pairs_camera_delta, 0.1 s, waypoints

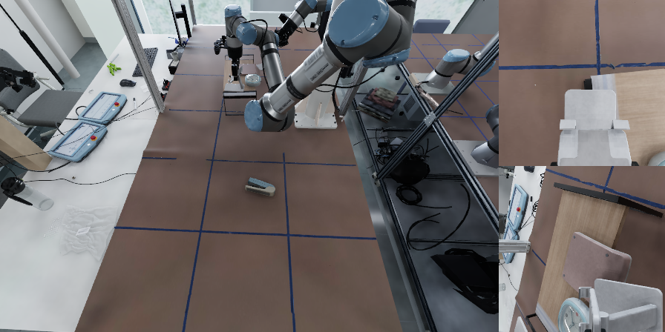R 147 -729 1366, -65 64 42, 64 15 75, 8. L -71 -492 1208, 0 57 82, 8 -82 57, 65. Camera 1007, 0 -57 -83

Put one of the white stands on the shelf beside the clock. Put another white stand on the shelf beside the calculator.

R: position x=+0 y=+1 z=+0 grip=-8 | L: position x=-4 y=-52 z=+23 rotation rx=+0.0 ry=-3.5 rz=-5.2 grip=-41
